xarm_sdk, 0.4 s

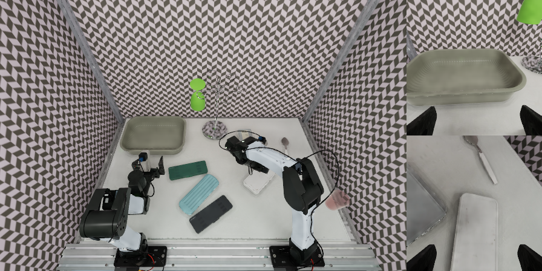R 370 -214 101, 31 -62 -72, -62 -71 34, 92. L 381 303 121, 99 -6 -13, -6 -100 2, 93. Camera -117 57 897, 63 0 -77, 0 -100 0
right.set_servo_cartesian([370.0, -214.3, 101.0, 154.5, -37.5, -25.2])
right.set_gripper_position(849)
left.set_servo_cartesian([380.9, 302.5, 120.8, 170.2, -82.4, 6.2])
left.set_gripper_position(850)

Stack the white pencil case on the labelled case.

right.set_servo_cartesian([353.8, -223.3, 89.9, 149.7, -40.2, -25.3])
right.set_gripper_position(850)
left.set_servo_cartesian([381.0, 302.5, 121.0, 170.2, -82.4, 6.2])
